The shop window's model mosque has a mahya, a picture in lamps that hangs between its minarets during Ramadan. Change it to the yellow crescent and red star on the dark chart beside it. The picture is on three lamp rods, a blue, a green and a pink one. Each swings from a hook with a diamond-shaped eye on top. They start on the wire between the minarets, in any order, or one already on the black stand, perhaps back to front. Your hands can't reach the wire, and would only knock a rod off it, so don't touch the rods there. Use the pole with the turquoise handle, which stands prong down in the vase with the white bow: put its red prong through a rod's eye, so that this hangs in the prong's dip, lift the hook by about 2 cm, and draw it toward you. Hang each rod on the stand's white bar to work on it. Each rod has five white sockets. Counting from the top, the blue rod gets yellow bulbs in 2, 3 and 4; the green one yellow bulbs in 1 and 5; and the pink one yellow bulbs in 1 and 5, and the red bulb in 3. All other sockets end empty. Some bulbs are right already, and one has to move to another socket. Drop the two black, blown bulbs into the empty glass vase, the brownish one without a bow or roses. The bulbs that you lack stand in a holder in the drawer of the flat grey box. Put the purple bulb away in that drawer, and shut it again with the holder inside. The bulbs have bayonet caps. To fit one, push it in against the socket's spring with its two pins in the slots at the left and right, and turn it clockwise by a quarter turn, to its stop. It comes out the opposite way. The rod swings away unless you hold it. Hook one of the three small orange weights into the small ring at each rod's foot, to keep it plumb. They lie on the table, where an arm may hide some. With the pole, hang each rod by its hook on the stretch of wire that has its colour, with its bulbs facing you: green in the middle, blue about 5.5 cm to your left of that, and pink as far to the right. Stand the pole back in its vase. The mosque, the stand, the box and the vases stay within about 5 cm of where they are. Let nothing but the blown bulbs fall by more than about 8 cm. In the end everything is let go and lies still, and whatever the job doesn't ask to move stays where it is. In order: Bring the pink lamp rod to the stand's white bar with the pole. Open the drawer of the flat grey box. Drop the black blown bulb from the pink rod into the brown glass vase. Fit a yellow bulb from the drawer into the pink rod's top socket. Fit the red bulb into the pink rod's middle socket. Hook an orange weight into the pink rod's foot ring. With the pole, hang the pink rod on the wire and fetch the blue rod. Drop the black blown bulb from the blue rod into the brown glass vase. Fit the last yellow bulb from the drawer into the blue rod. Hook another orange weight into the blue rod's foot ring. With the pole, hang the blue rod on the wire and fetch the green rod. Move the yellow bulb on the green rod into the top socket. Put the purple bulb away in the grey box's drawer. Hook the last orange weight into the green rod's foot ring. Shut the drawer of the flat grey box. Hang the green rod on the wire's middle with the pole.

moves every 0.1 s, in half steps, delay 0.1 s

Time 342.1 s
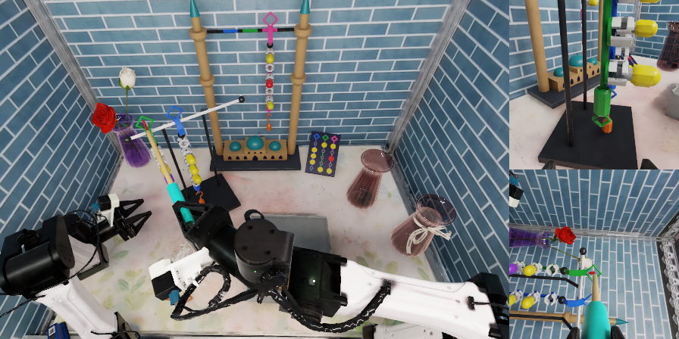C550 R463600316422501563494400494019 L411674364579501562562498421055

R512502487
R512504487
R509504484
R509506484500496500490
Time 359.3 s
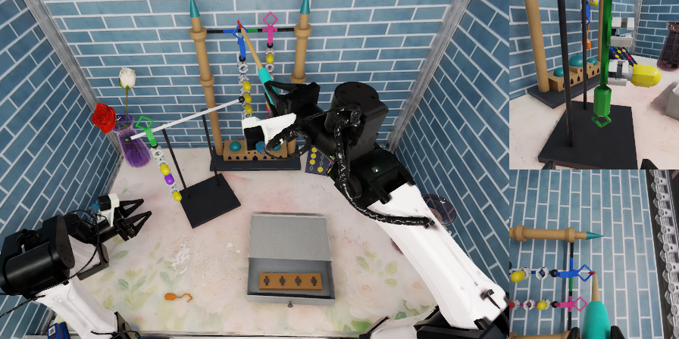C550 R503575368440491579500401489019 L411674364579501562562498421055

R473484542505504504490
R475490541503504503490
R479486535503504503490
R481488536503504503490
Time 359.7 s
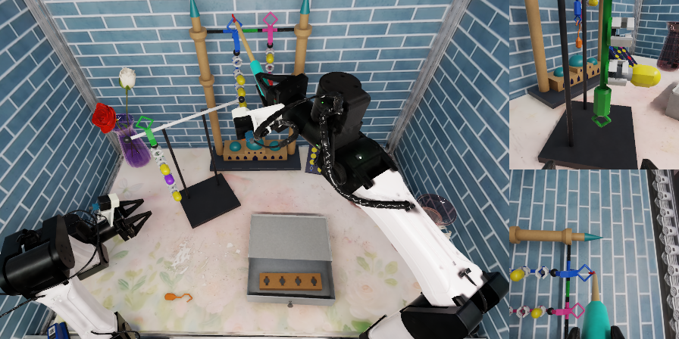C550 R499574373440490580500401488019 L411674364579501562562498421055

R486490533503504503490
R489492530
R491494529
R495494530
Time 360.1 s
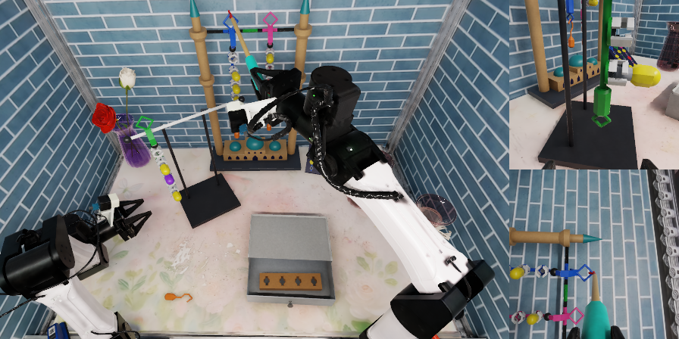C550 R497574377440490580500401488019 L411674364579501562562498421055

R496492528
R496492526
R496494526
R497494524
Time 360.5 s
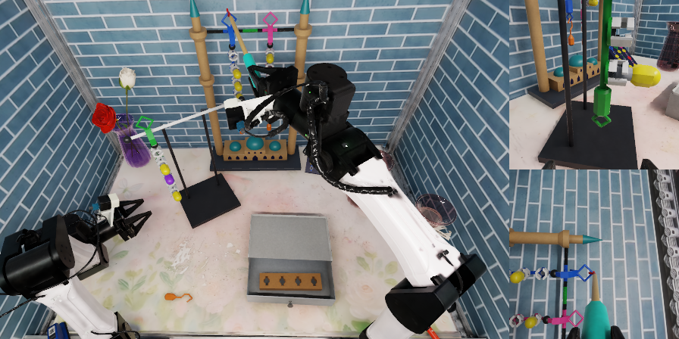C550 R496573379441490580500401487019 L411674364579501562562498421055

R499496523
R498498520
R499498518
R499498516
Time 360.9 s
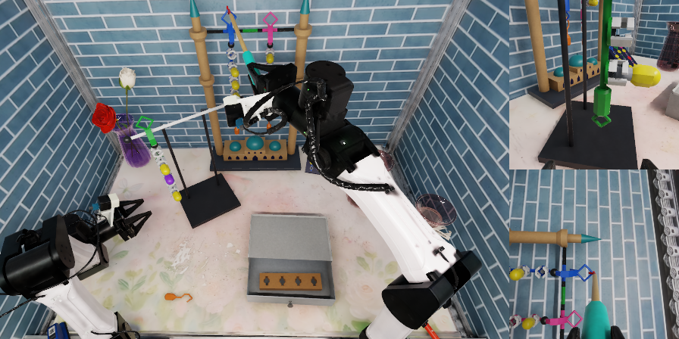C550 R496573380441489580501401487019 L411674364579501562562498421055

R500500515
R500500515
R500500515
R500500513
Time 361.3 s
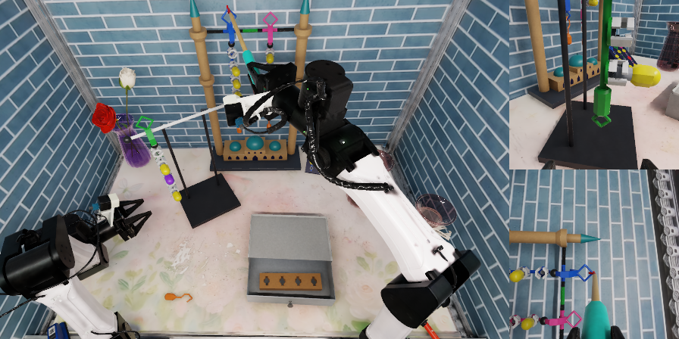C550 R496573381441489580501401487019 L411674364579501562562498421055

R500500508
hold
R500494500
R501494498
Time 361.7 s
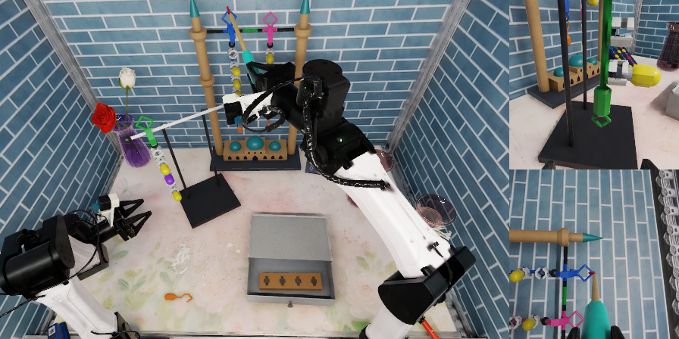C550 R495574382441489580500401487019 L411674364579501562562498421055

R501496498
hold
hold
hold
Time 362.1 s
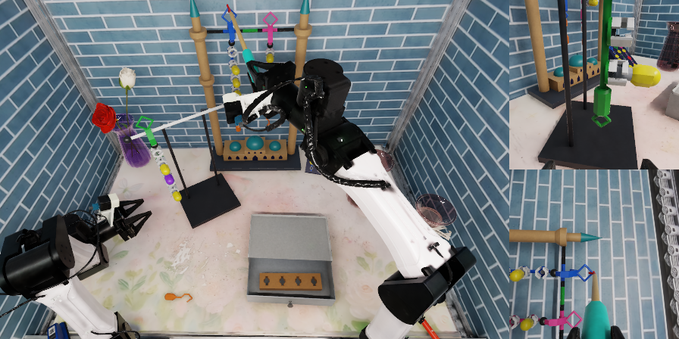C550 R496573382441489580501401487019 L411674364579501562562498421055

hold
hold
hold
hold
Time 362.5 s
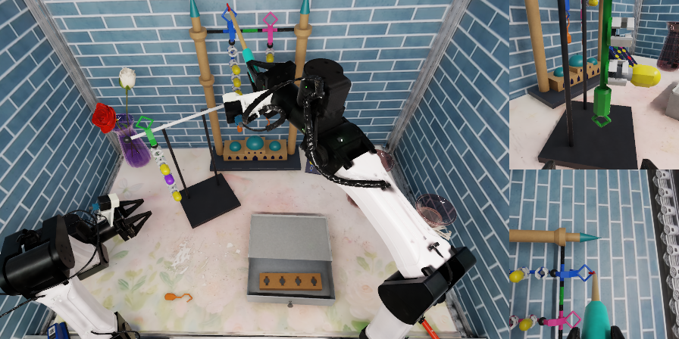C550 R496573382441488580501401486019 L411674364579501562562498421055

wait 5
R501502504
R502500507500502500490
R503500511
R502500515
R500500519500504500490
R499498523
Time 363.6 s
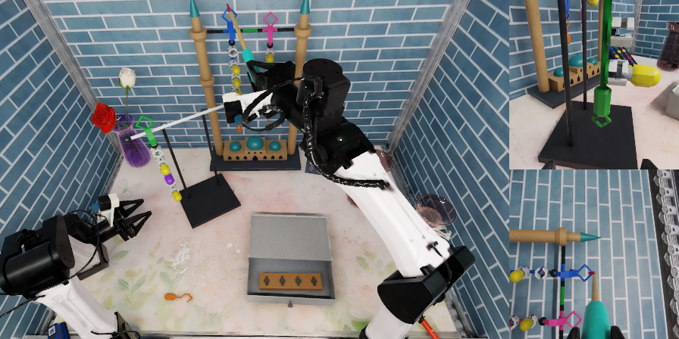C550 R495573383442489580501401487019 L411674364579501562562498421055

R499496523
R501494523
R501496523
R501496523
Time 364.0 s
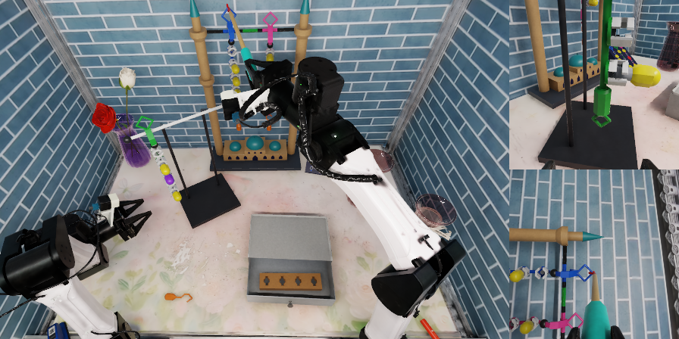C550 R494574386442489581501401487019 L411674364579501562562498421055

R499498523502502501490
R497498522
R497498524
R497496524
